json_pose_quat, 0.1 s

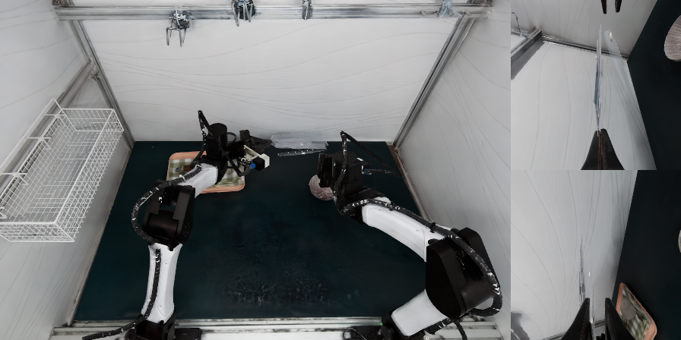R 465 -159 230, 94 10 -32, -32 -1 -95, 15. L 541 9 226, 34 -94 -5, -21 -2 -98, 1. Camera -129 61 886, 64 -1 -77, -1 -100 0
{"right": {"position": [0.465, -0.159, 0.230], "rotation": [0.437, -0.600, 0.549, -0.383], "gripper": 0.015}, "left": {"position": [0.541, 0.009, 0.226], "rotation": [0.049, -0.197, 0.698, -0.687], "gripper": 0.001}}

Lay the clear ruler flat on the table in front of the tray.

{"right": {"position": [0.476, -0.190, 0.237], "rotation": [0.524, -0.630, 0.461, -0.341], "gripper": 0.016}, "left": {"position": [0.542, 0.010, 0.224], "rotation": [0.053, -0.199, 0.699, -0.685], "gripper": 0.000}}
